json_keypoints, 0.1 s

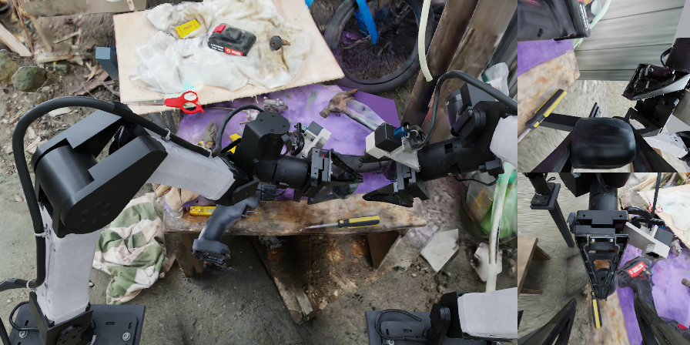R 247 -191 155, 13 77 -62, 99 -8 10, 69. L 247 -160 127, -7 -97 -22, -9 -22 97, 54. Camera -117 -5 703, 56 1 -83, 2 -100 0
{"right": {"points": [231.8, -284.1, 229.1, 202.7, -187.8, 150.0, 291.1, -194.9, 159.1]}, "left": {"points": [255.7, -43.5, 154.1, 243.4, -168.1, 163.2, 250.2, -152.1, 91.4]}}

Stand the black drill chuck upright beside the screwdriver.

{"right": {"points": [229.4, -272.0, 222.0, 200.0, -174.2, 144.5, 289.5, -183.8, 151.0]}, "left": {"points": [255.6, -43.8, 155.4, 242.7, -167.1, 159.8, 248.4, -153.7, 98.3]}}
